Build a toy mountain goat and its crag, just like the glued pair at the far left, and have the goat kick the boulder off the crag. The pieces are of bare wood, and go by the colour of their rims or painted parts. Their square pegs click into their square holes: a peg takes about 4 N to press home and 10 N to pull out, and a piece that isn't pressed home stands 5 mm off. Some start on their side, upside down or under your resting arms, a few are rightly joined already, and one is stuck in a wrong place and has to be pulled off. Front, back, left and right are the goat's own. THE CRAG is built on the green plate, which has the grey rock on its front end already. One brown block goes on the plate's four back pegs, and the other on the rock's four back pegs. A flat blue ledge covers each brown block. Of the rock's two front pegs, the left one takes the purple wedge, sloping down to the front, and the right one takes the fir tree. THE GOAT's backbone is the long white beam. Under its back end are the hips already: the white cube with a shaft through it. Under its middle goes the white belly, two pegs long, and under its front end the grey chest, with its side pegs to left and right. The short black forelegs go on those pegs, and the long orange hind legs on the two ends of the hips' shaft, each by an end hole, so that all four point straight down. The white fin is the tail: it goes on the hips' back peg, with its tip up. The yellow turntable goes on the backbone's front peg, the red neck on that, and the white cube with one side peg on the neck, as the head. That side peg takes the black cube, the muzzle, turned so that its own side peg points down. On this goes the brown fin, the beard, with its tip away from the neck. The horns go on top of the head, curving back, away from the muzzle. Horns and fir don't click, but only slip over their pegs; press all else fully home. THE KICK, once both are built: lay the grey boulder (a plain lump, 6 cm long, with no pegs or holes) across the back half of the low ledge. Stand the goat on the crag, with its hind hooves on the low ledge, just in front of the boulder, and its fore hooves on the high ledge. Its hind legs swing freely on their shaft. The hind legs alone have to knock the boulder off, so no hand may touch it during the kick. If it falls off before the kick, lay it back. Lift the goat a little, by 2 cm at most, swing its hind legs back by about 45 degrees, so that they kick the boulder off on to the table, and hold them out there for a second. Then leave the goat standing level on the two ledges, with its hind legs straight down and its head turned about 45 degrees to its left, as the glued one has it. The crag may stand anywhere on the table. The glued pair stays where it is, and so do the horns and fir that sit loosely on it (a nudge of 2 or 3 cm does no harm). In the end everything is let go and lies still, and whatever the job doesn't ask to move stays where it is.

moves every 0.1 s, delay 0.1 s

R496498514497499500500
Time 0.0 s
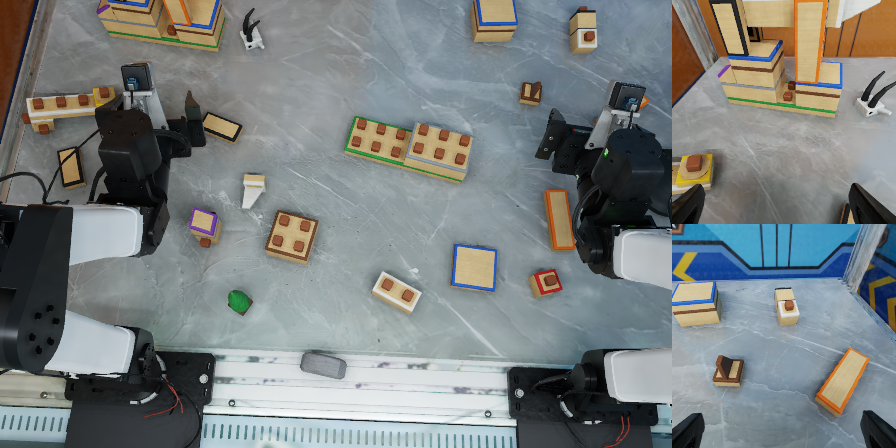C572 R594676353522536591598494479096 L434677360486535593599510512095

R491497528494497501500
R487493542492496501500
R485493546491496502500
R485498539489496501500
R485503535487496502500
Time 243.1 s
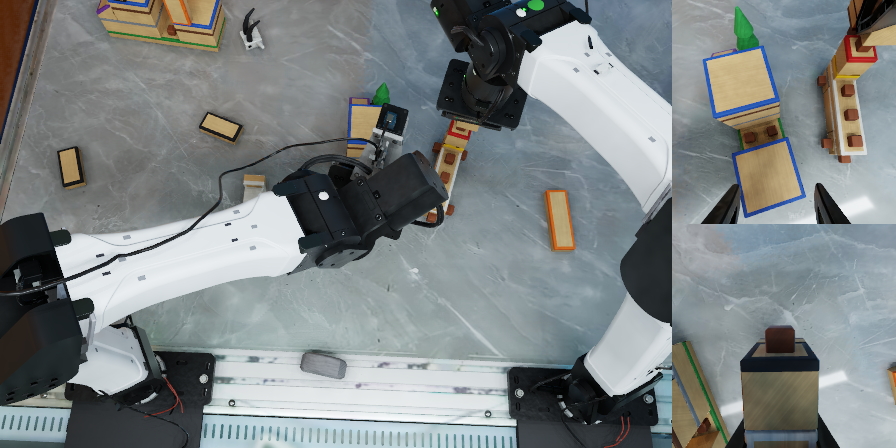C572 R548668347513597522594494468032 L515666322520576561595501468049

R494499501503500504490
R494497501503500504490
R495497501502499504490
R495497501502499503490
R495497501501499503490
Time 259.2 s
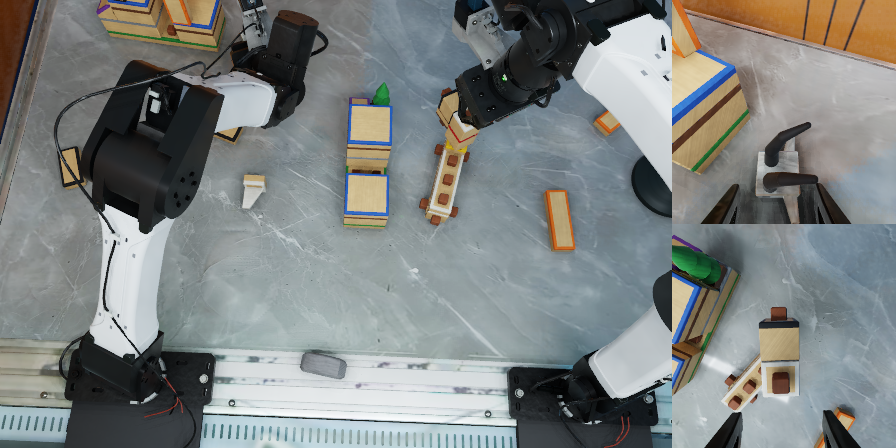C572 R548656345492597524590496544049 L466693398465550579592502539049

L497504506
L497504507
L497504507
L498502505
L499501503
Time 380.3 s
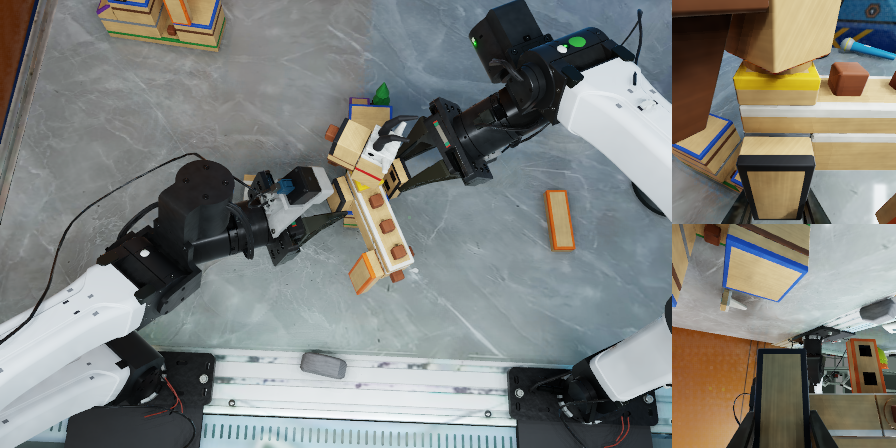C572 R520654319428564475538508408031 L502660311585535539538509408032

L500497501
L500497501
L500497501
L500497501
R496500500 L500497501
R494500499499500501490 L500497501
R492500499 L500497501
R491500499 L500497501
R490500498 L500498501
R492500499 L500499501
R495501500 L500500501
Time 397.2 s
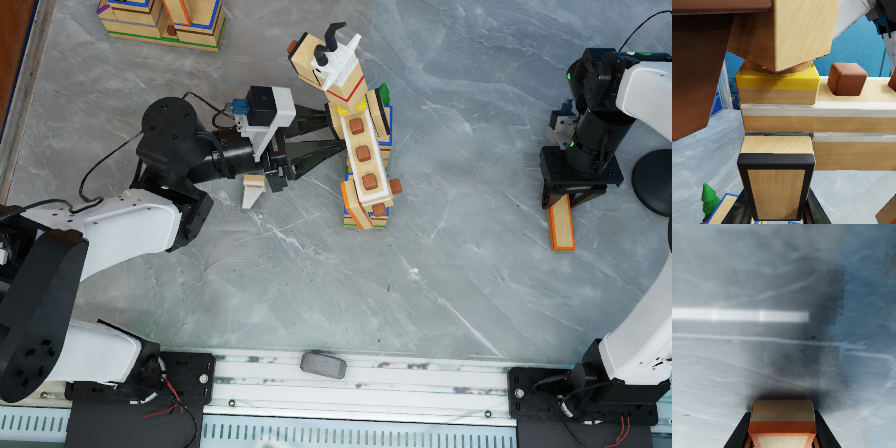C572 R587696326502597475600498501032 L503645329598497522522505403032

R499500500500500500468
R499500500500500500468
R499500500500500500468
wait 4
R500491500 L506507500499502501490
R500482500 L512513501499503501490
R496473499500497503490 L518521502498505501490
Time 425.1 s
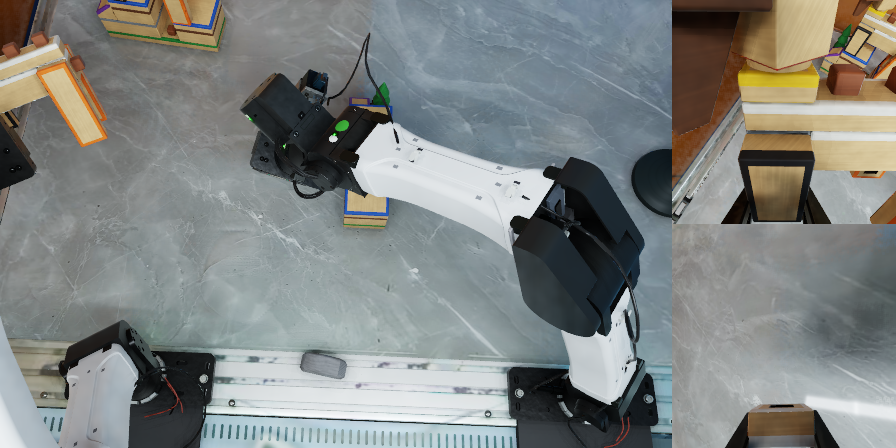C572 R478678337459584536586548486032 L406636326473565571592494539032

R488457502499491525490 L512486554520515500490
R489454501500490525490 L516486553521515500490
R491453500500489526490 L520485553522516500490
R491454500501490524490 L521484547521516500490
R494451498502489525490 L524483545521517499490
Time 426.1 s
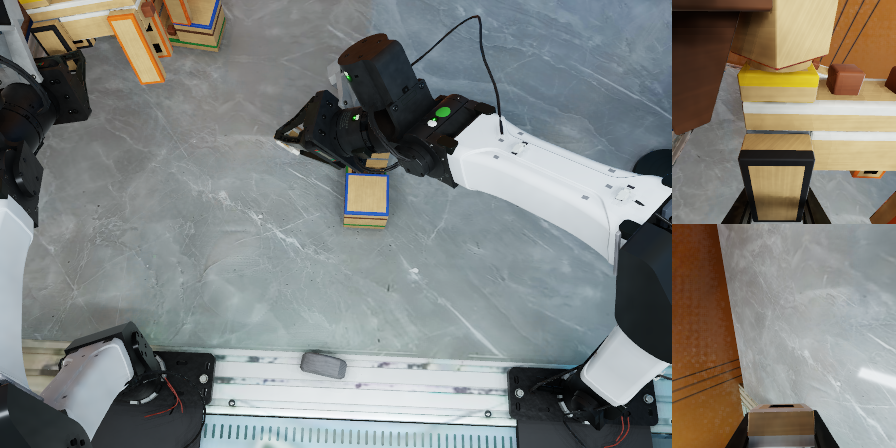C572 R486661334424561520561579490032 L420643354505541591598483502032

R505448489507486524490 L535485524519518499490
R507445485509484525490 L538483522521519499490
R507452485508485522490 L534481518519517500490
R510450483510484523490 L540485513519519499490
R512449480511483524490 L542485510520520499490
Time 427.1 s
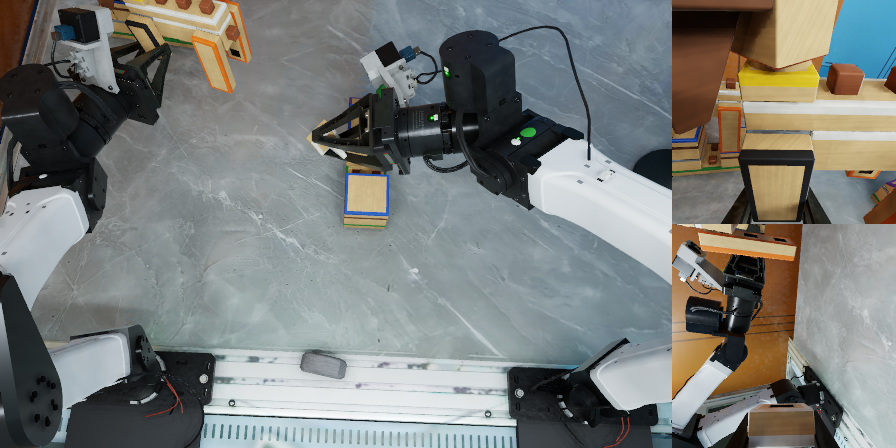C572 R496643325405530503531595505032 L446650361543517589590482460032

R488480504508494508490 L539486489518518499490
R488483505507495507490 L536488488516517499490
R489484505506495506490 L534489486515516499490
R490482503506495507490 L528486486514514499490
R490481503507496507490 L525487486513512499490
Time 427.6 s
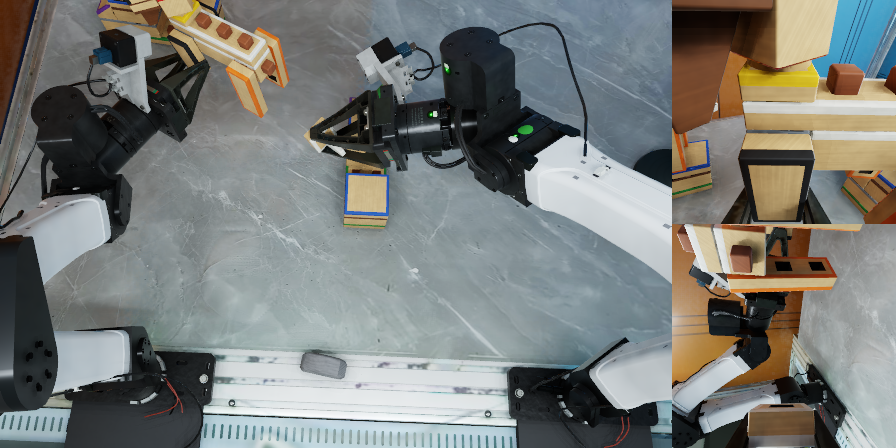C572 R495643326404529502529596506032 L457651357558506582581487443032

R491481503507496506490 L522489488511511499490
R491482503506496506490 L517490491509509499490
R493484502506497505490 L514491492507507499490
R495490500504497504490 L513492492506506499490
R498495499502498502490 L513494491505506499490
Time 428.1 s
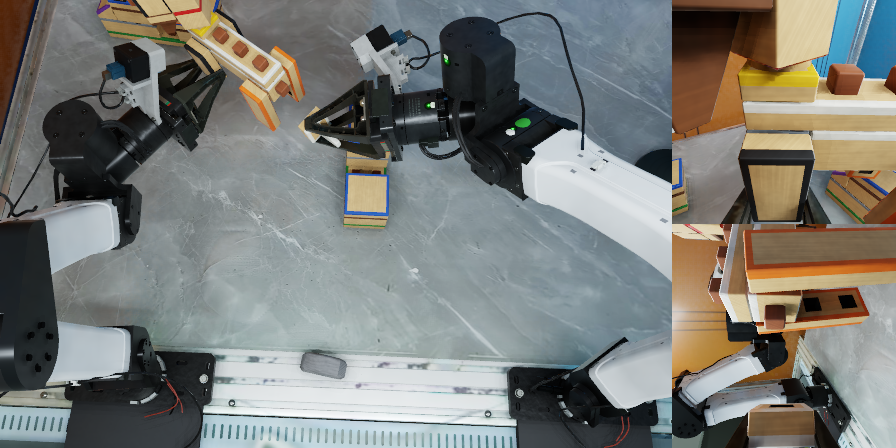C572 R494639327403524501524596512032 L461649354564499576576491436032

R499498500 L513497491504506499490
L512498491504506499490
L511498492504506499490
L509497494503505499490
L507496496502503499490
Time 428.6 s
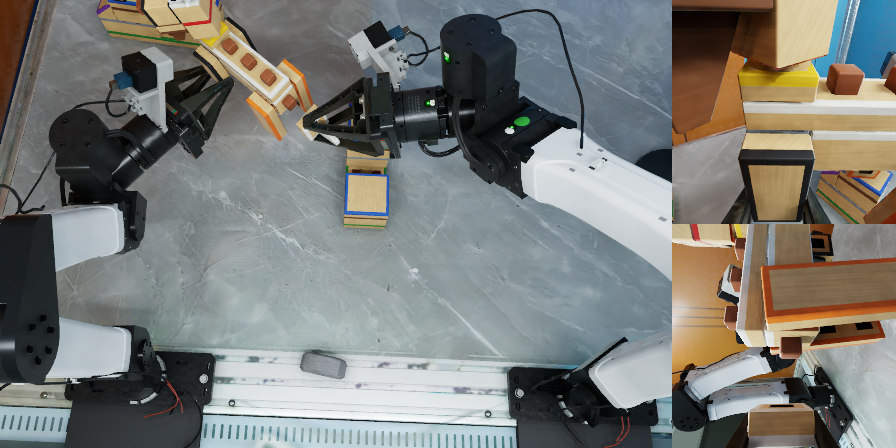C572 R493638327403523499523597513032 L464650351568497573573493432032

L506496497502502499490
L505497497
L504497498
L504497498
L503498499
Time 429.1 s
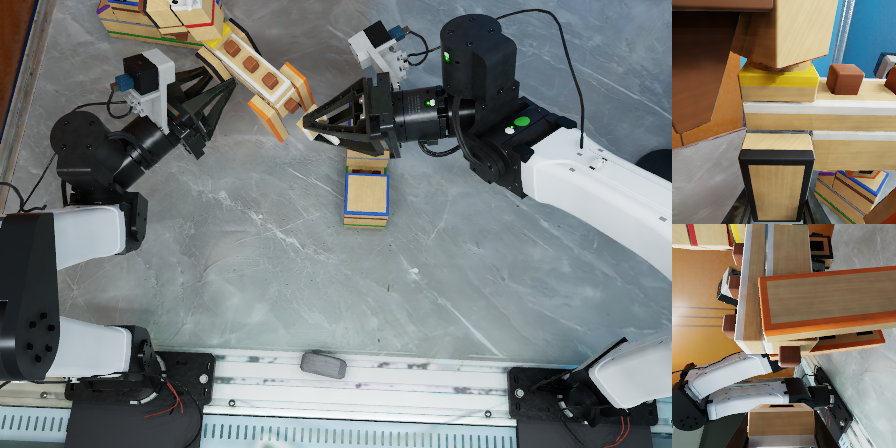C572 R493638327403523500523597513032 L465649351569495572572494431032

L502499499
hold
hold
hold
hold
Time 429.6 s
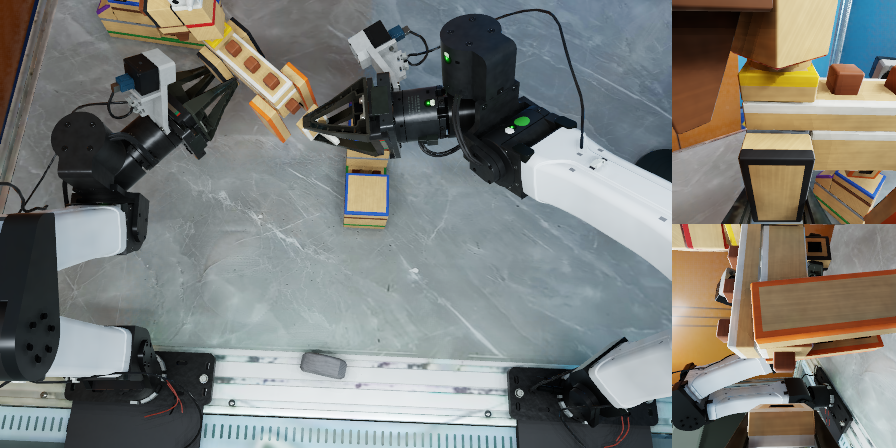C572 R493638327403523499523597513032 L465648350569494572571494430032

R497501502499501501490
R495501504498502501490
R493500506497502502490
R493498505498503503490
R493496506499502503490
R492494506500502502490
R494495506
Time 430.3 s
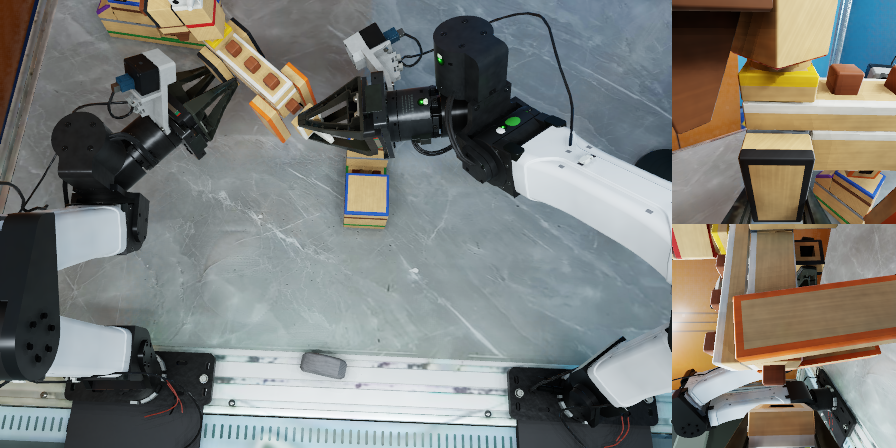C572 R491639329403522500522597509032 L465648350570494572571494430032

R496496504
R498497501
R499498501
R499498501
R499498501
R499498501
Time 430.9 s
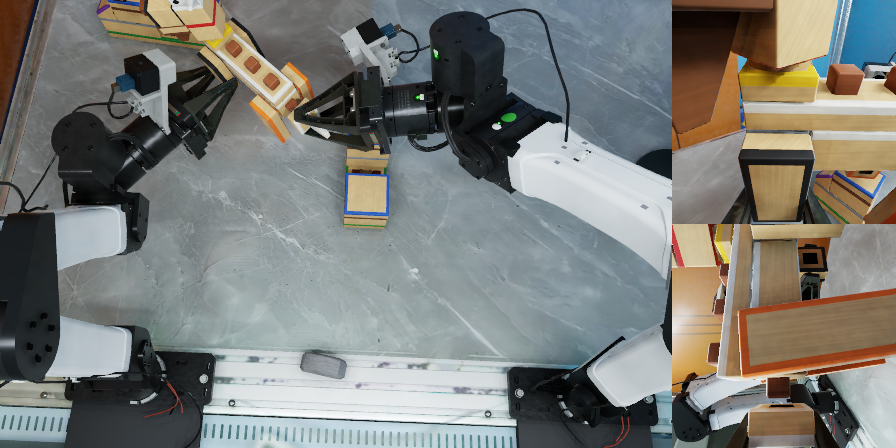C572 R491639330402522501522597509032 L465648350570494572571494430032

R499498500
hold
hold
hold
hold
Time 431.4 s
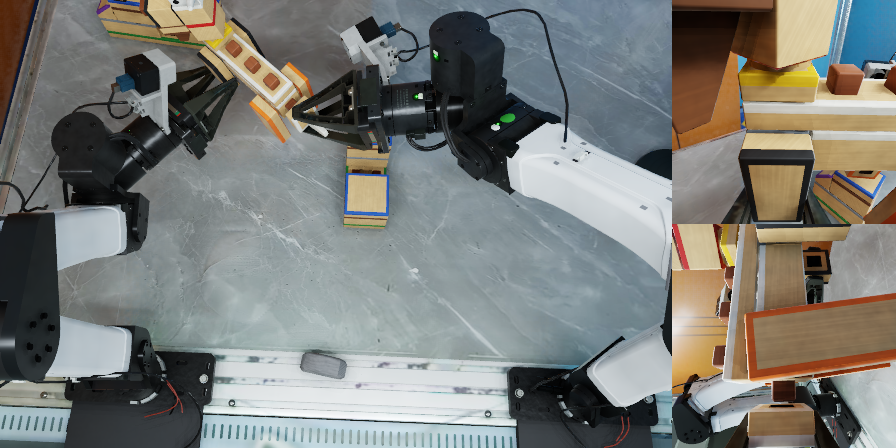C572 R490638330402521502521597509032 L465648350570494572571494430032

hold
R500501500
R500502499
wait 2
R499502500
R498502501
R497502502
R497502504
R497502504
R497500504
R498498503
R498497503
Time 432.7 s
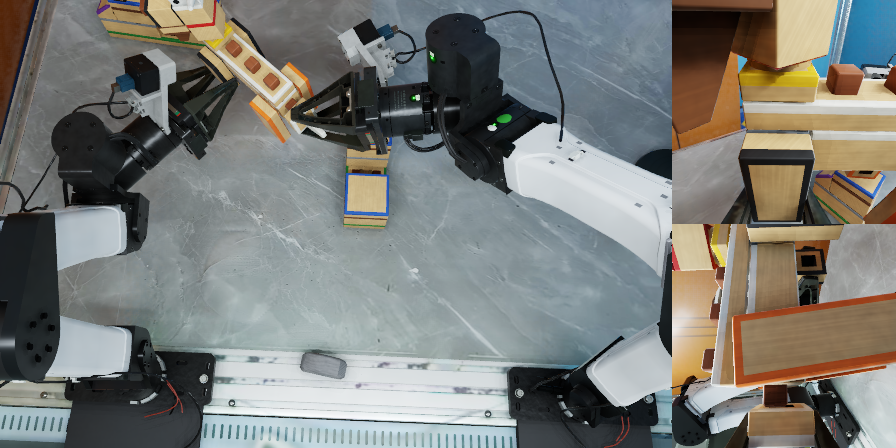C572 R490639330402522501522597508032 L465648350570494572571494430032

R498496503
R498496503
R498497502
R499497502
R499498501
hold
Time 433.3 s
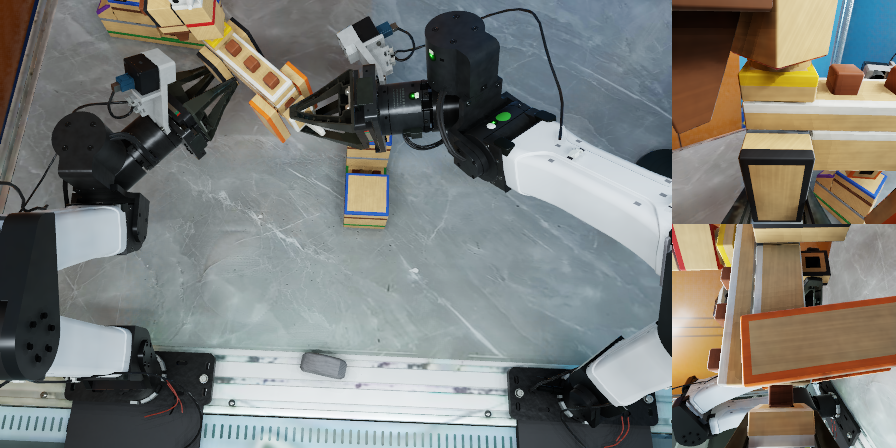C572 R489639330402521501522597509032 L465649351569495572572494431032

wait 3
R502500498
R505499497
R506499496
R506499496
R505499495
R505499495
R505499495
R505499496
R505500496
R505499496
R504499496
R502499498 L499500501
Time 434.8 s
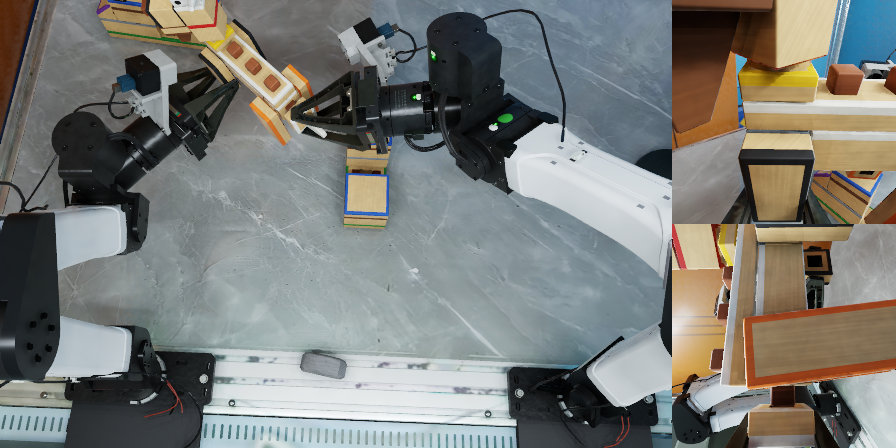C572 R490639329402522501522597509032 L466649350571495570570494429032

L498499503
L497499503
L497499503
L497499503
L498500502
L498500502
R502501497 L498500502
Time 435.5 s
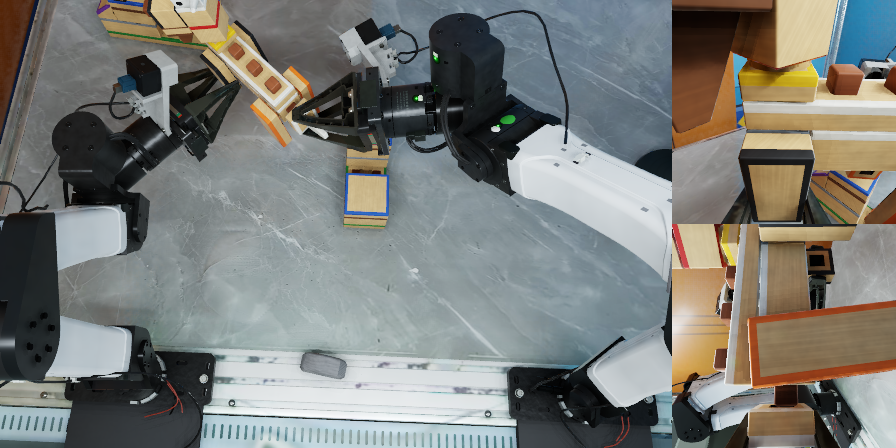C572 R490638329402521501521597509032 L466649350571495570570494429032

R503501494500502501490 L498499502
R503501493
R501499497
R498496502
R497497502
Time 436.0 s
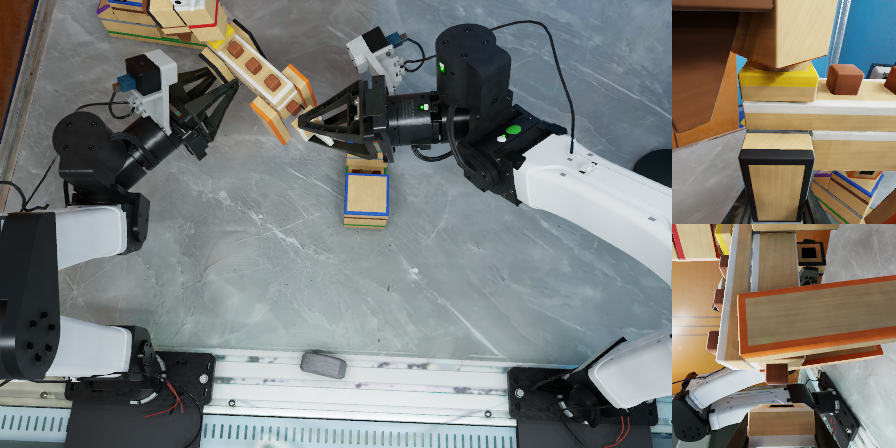C572 R492639328402522503522597508032 L466649350570495571571493430032

R496498502
R496498502
R496498502
R496499502
R497498502
R497499502
R497499502
R497499502
R497500502
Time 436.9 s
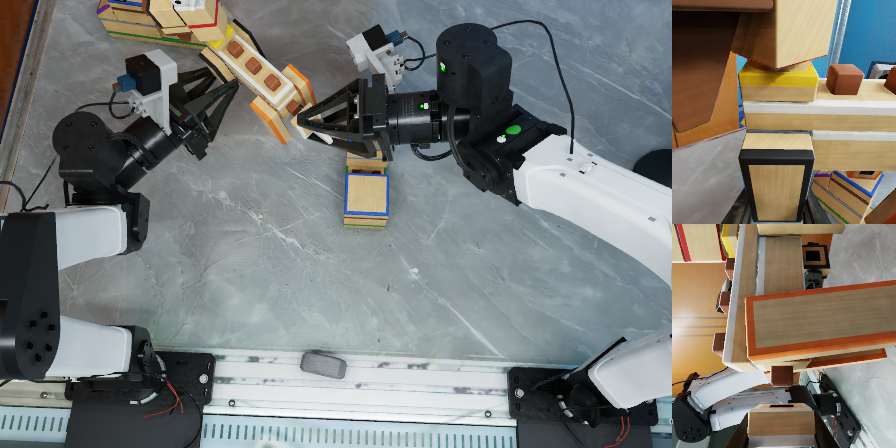C572 R492638328402521503521597509032 L466649350570495571571493430032

R497500502
R498501502
R499501502
R499500501
hold
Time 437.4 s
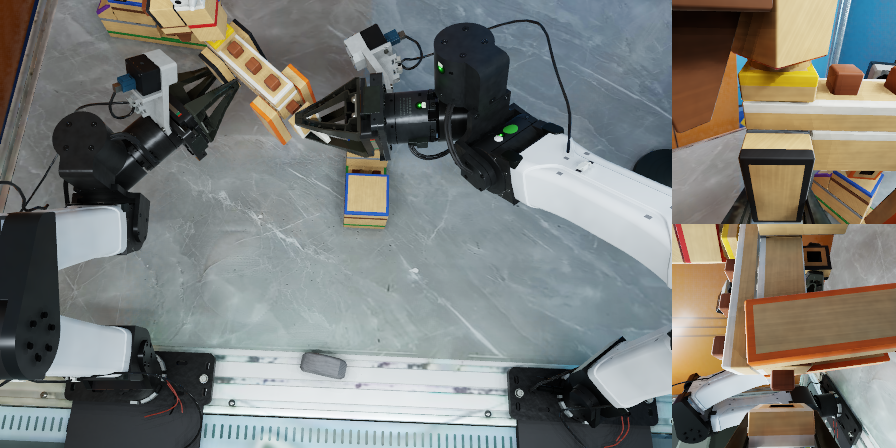C572 R491639328402521503521597509032 L466649350570495571571493430032

hold
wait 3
R501502502
R501504505498500499490
R501503505
R501502503
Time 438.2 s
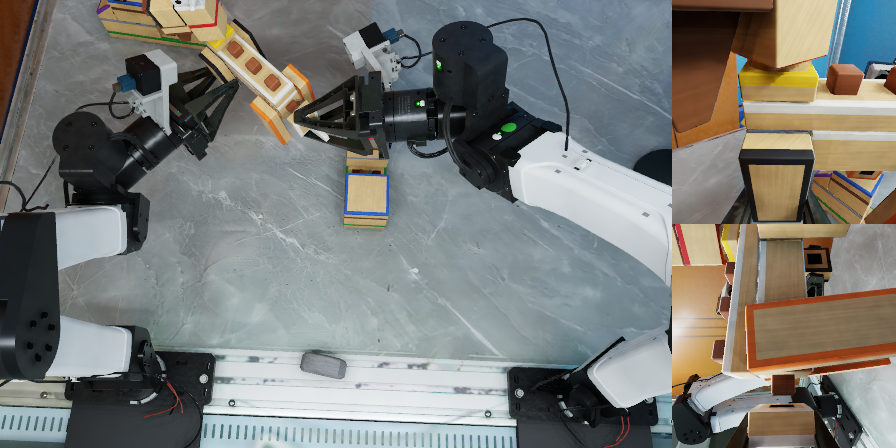C572 R490639329402521503521597509032 L466649350570495571571493430032

R499502500
R497502499499498500490
R497502501
R498502502
hold
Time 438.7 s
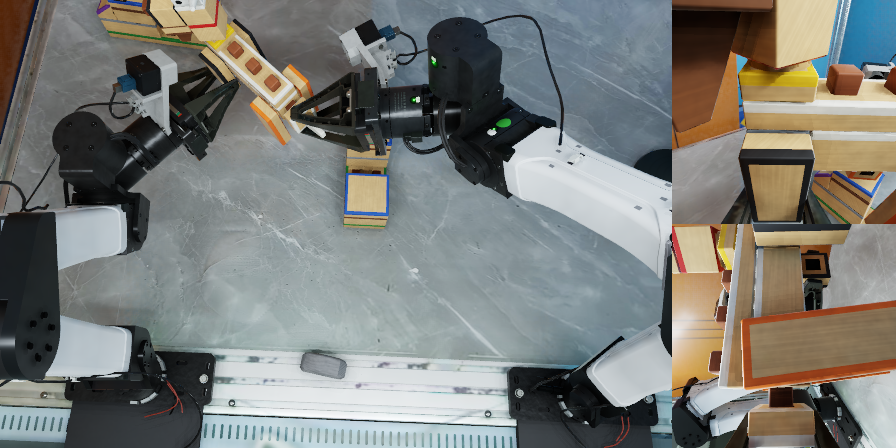C572 R489639330402521503521597508032 L466649350570495571571494430032

hold
hold
hold
hold
hold
hold
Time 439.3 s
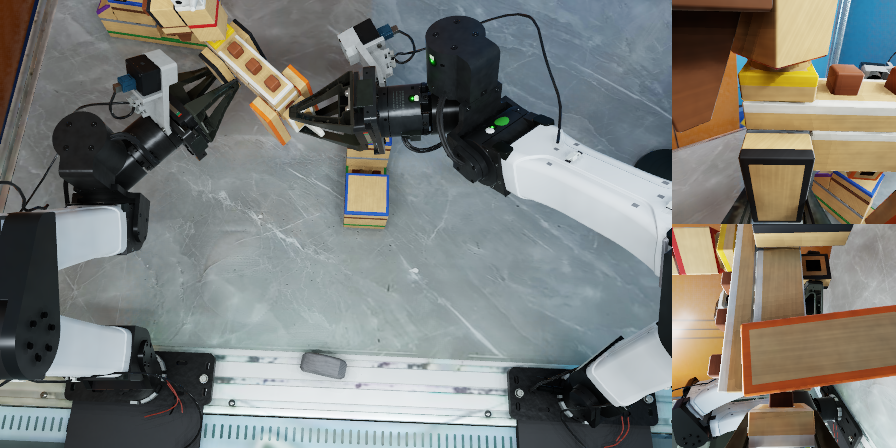C572 R489639330402520502521598508032 L466649350570495571571494430032

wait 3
R498500505500502500490 L506499495501504501490
R497500511502505500490 L512498489502508502490
R497499516503507500490 L518497484503512502490
R496499521505510500490 L523496479504515503490
R497499525505512500490 L528496474505519504490
R498498528506514500490 L532496468507523504490
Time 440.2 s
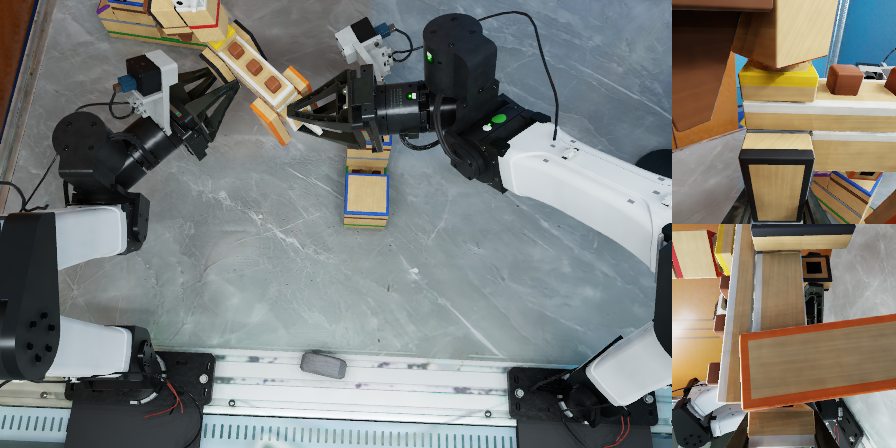C572 R488639331402520502520598508032 L466649350570495571571494429032

R500497532507516500490 L537496462508527505490
R500497535508518500490 L542495456509531506490
R499497534508517500490 L542495456509531506490
R499498533507517500490 L541495457509530506490
R499498527506514500490 L533496465507524505490
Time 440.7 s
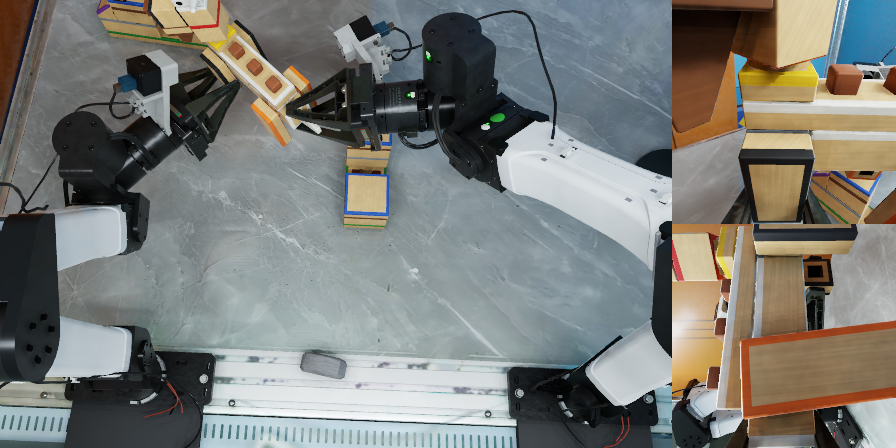C572 R488639331402520502520598509032 L466649350571495571570494429032

R499498520505511500490 L526497474506519504490
R499499516503509500490 L520497480504514503490
R498499512503507500490 L515498486503511502490
R498500509502506500490 L512499490502508502490
R499499509502506500490 L512498490502508502490
R501500507501505500490 L509499492502506501490
R503500504501504500490 L506500495501504501490
R504500501501503500490 L504500496501502501490
R504500498 L502500498500501500490
R505500496500502500490 L500501500500500500490
R506500494 L498501502500498500490
R505500496 L498501502
R504500497
R504500498 L498501501
R504500498 L498501501
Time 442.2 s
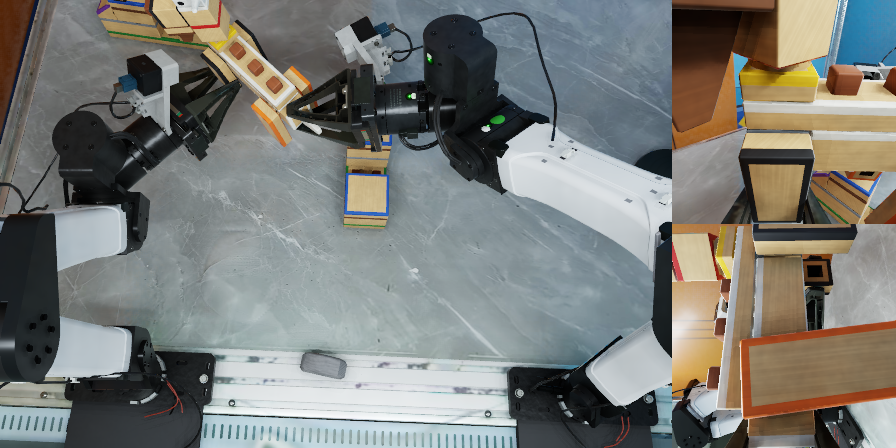C572 R489639331402519503520598509032 L466649350571495570570494429032

R504500498 L498501501
R504500498
R504500498
R503500499
L498501501
L497501502
L497502501
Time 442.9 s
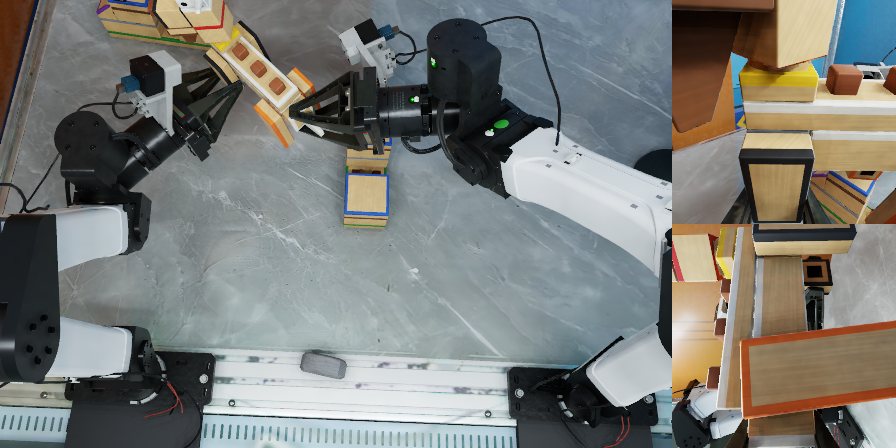C572 R489639331402520504520598509032 L467648350572495570569495428032

L497502501
L497502501
L497502501
L497502501
R500501500499499499514 L497502501
R500501499499499499511 L497502501
R500501499499499499510 L498502501
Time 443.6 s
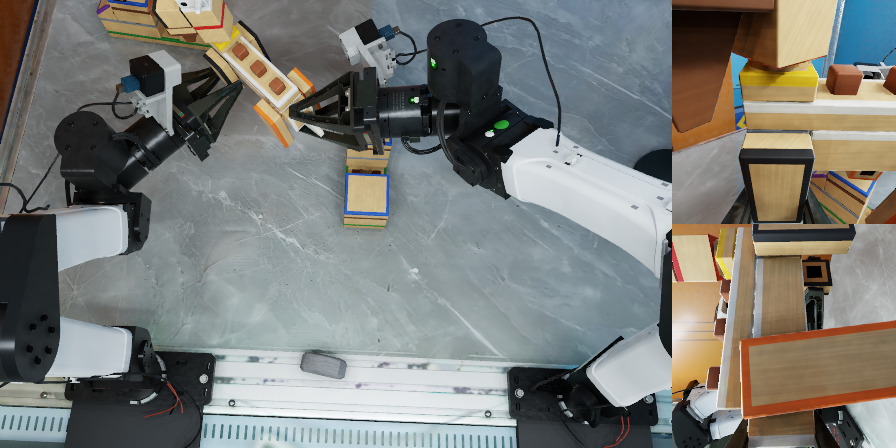C572 R489640330402521504521598507043 L465648351569494572572495431032

R499498499 L504502497
R499497500 L509503494499506500490
R499496500 L509502494499506501490
R508494502502500501500 L508502495499505500490
R518492503502501502500 L506502496499504500490
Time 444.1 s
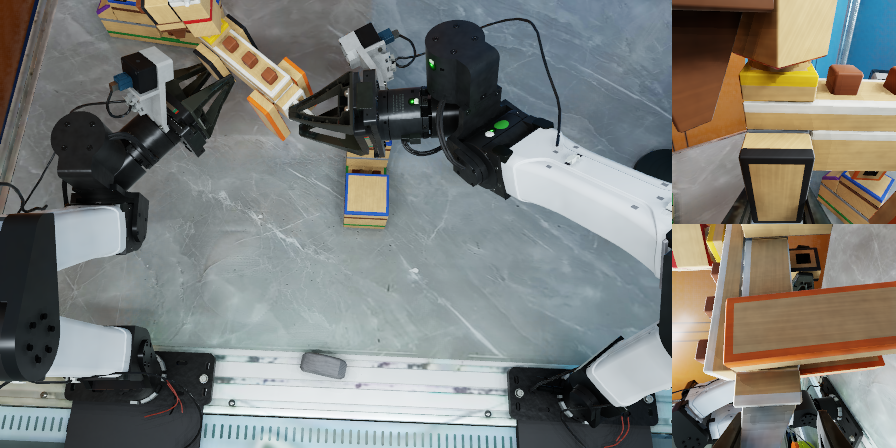C572 R489640330402521503521597506043 L464648351568494573573494432032

R531490503503501502500 L505502497499503500490
R542492503 L503501498
R534496502 L502501499
R532502493502498496500
R533508484503497493500
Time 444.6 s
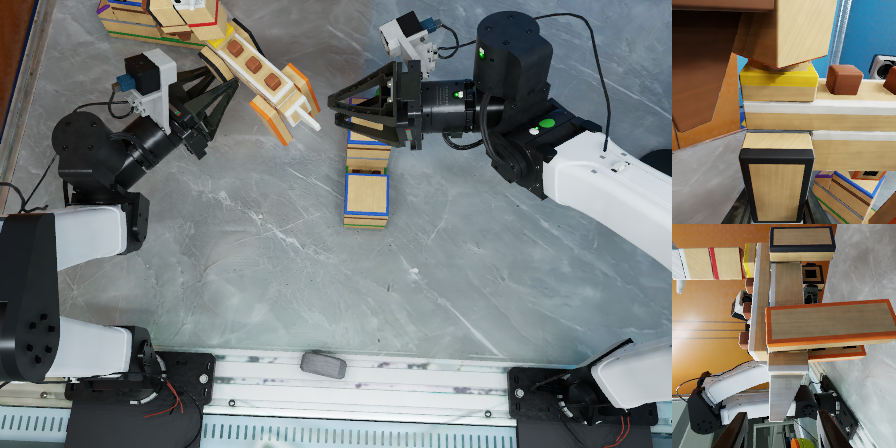C572 R502635331402519506520598510043 L466648350570495571571494430032

R529511483502497492500
R516518476504496489500
R501527469506494486500
R495531469505494485500
R495534466507494483500
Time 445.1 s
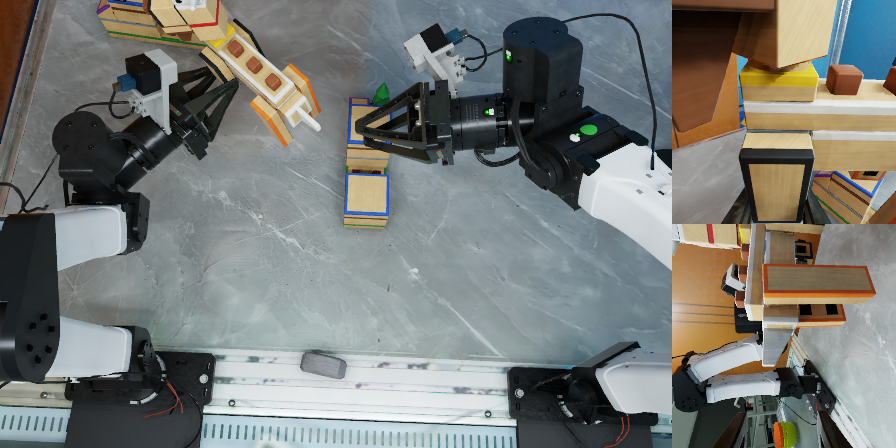C572 R507637321405530501530594518043 L466649350570495571571494430032

R499535467509494481500
R502531476508496484500
R506532474509495483500
R509534472510494481500
R508529477508495484500
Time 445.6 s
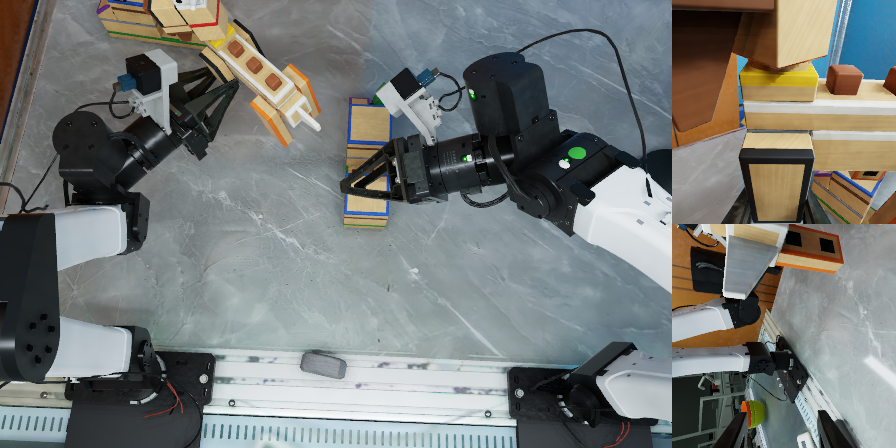C572 R506645309412547497543585531043 L466649350570495571571493430032

R509529474509492484500
R512532473510491482500
R510535469511489480500
R508536466512487479500
R503536470513486479500
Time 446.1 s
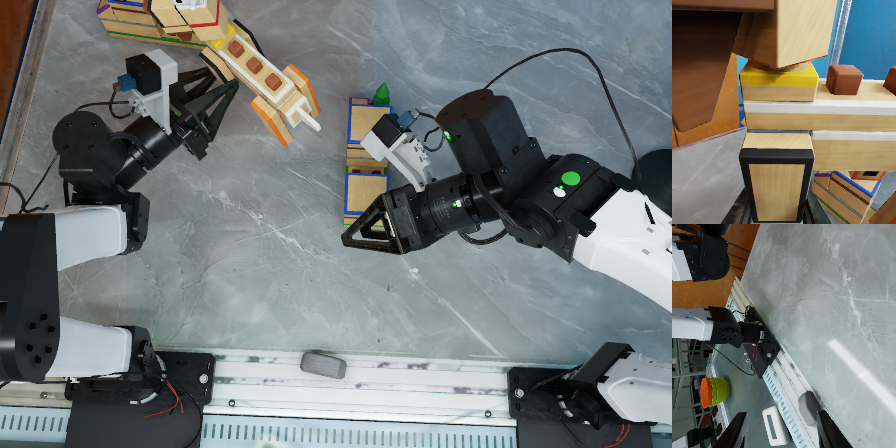C572 R506653295423563491552571548043 L466649350570495571571493430032

R500536474514486479500
R497534477515486480500
R495532480515486481500
R495528482516487482500
R496526482517487483500
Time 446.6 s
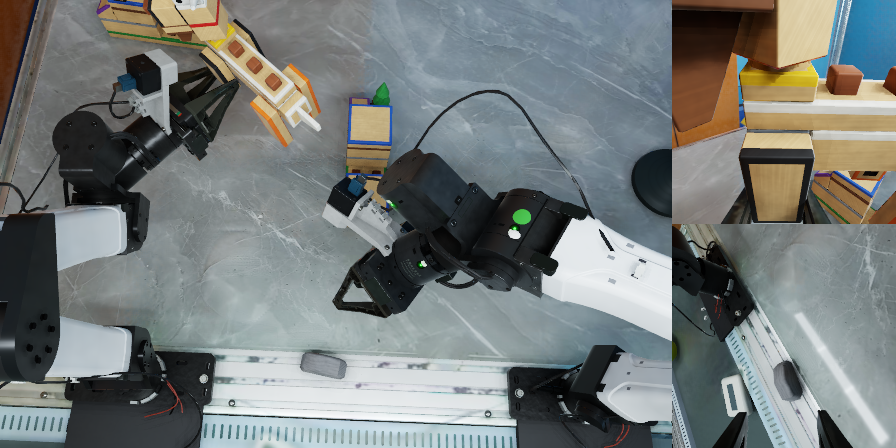C572 R504663282441580487552550570043 L466649350570495571571493430032

R498524483517486484500
R499523484518486484500
R500522485518486485500
R501521485519485485500
R503520486519485486500
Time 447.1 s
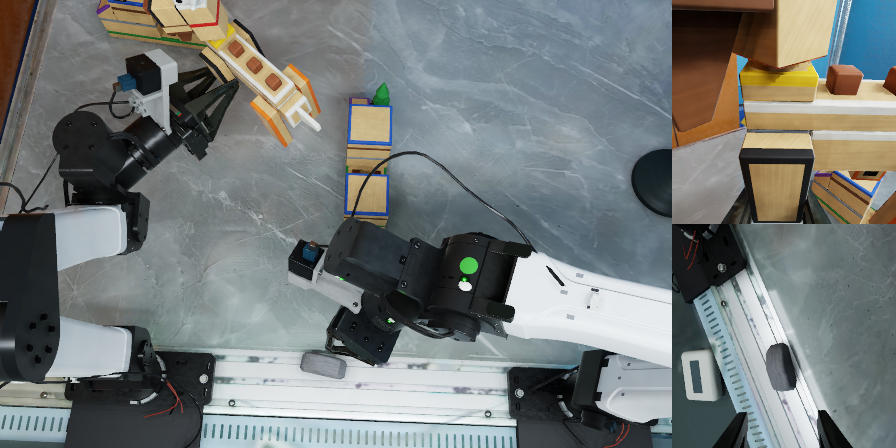C572 R502670271457590492540527588043 L466649350570495571571493430032

R503519487519485486500
R503518489518486487500
R502517492517488488500
R502515498514491491500
R501515503510495493500
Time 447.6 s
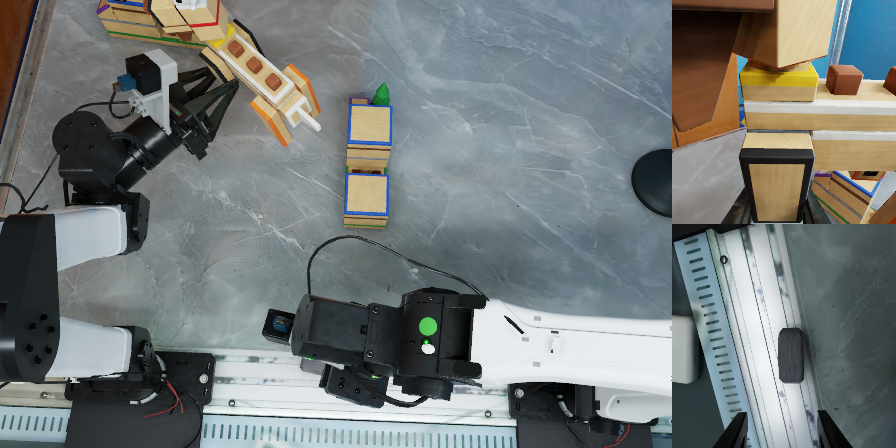C572 R501674263470595501522506597043 L466649350570495571571493430032

R500514506507498495500
R499515506505500496500
R498516505504500496500
R498517504504500497500
R499519503503499496500
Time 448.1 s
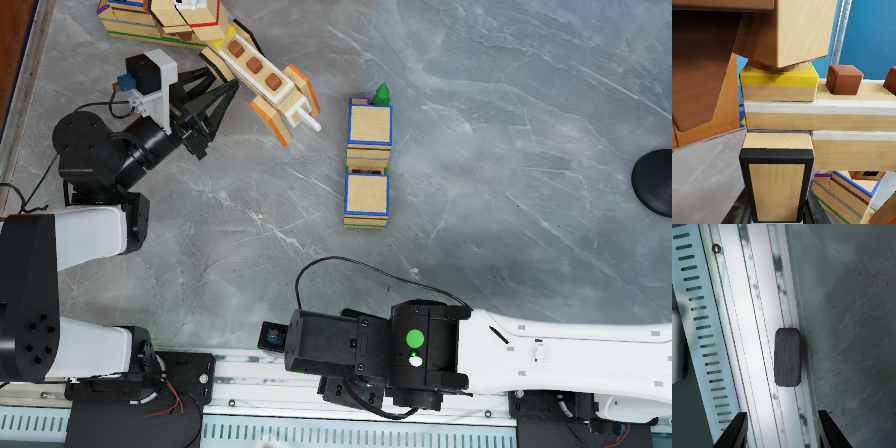C572 R501677263471596504520502598043 L466649350570495571571493430032

R500518502503500496500
R501517502503500496500
R502515503503500496500
R503513503503501496500
R503513503502501496500
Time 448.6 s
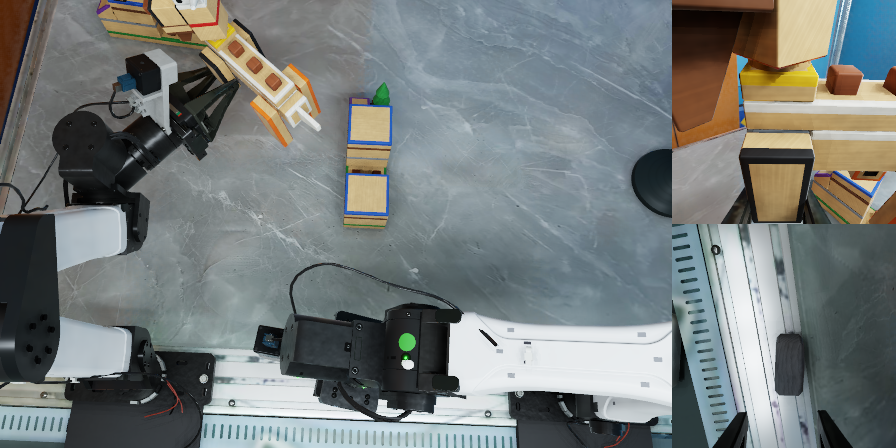C572 R500678263471596504519501598043 L466649350570495571571493430032

R504513503502501496500
R504513503502501496500
R504511503502501496500
R502507502
R501502501
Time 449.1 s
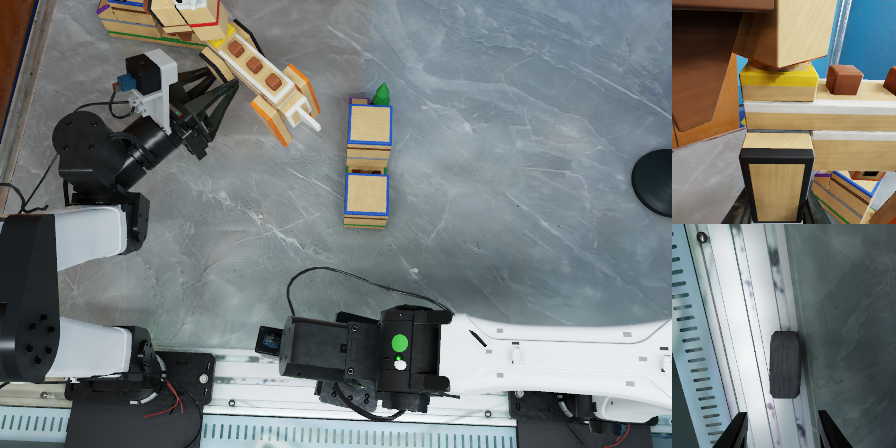C572 R501681264474596506519499598043 L466649350570495571571493430032

hold
hold
hold
R498506501
R495512502
R492518503
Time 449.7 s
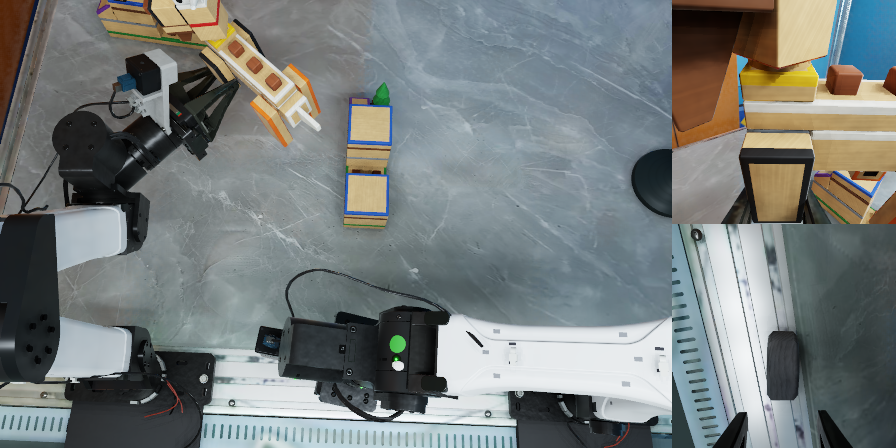C572 R500682264474596507519498598043 L466649350570495571571493430032

R491520503
R492514502
R492511501
R493509501
R494510501
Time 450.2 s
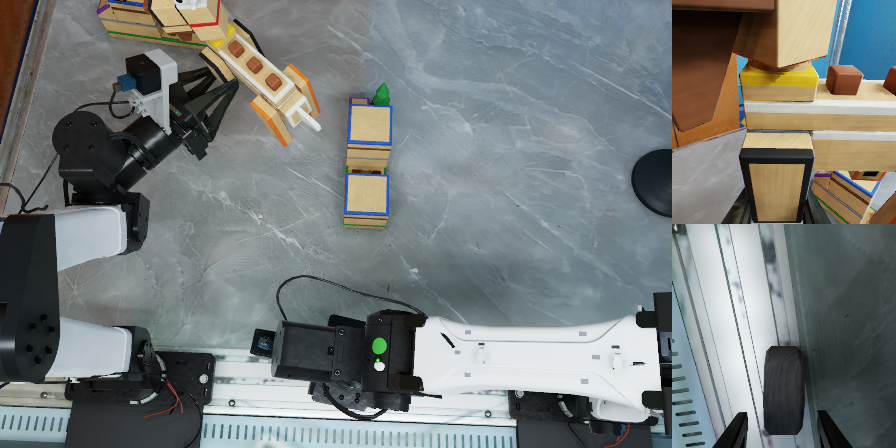C572 R498689264475597507519498598043 L466649350570495571571493430032

R496509502
R496508502
R495508502
R496509501
R496510501
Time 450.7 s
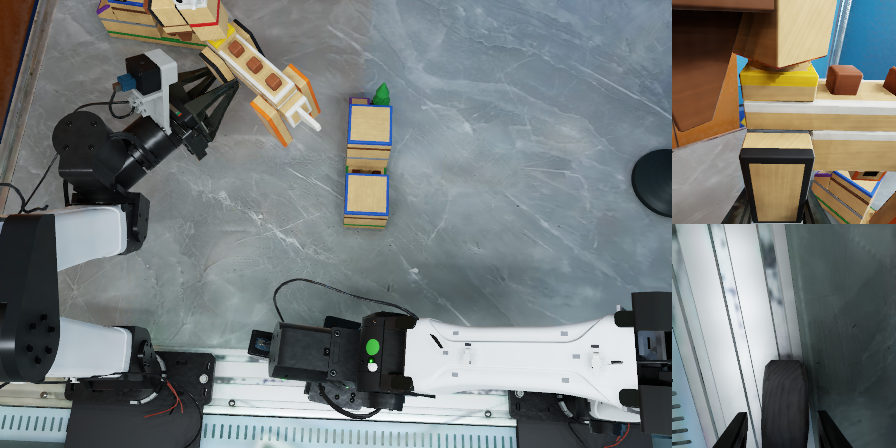C572 R497692264475596507519498598043 L466649350570495571571493430032

R497507501
R498504501
R499502501
hold
hold
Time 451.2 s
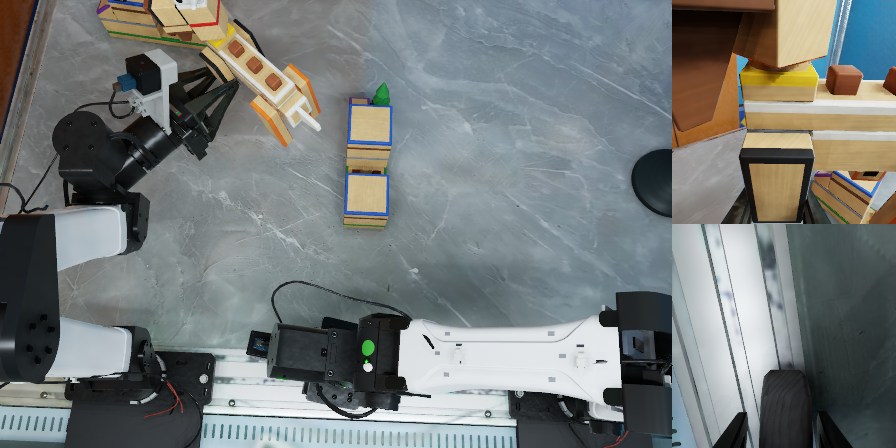C572 R496694265474596507519498598043 L466649350570495571571493430032

R499501501500500500460
R500501500499500500460
R500501500499500500474
R500501500500500500474
R500501500500500500474
